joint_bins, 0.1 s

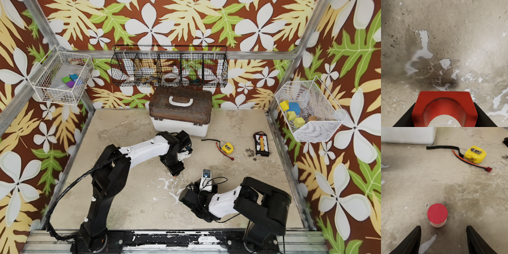R joints 62 94 26 5 57 55, 242 -135 40, 85 -16 -51, -16 -99 5, 58. L joints -43 124 96 -61 0 8, 303 27 43, -2 1 -100, -77 -64 1, 60. Camera -108 -60 898, 62 0 -78, 0 -100 0

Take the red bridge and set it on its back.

125 131 126 136 126 123 154 128 128 127 129 128 128 53
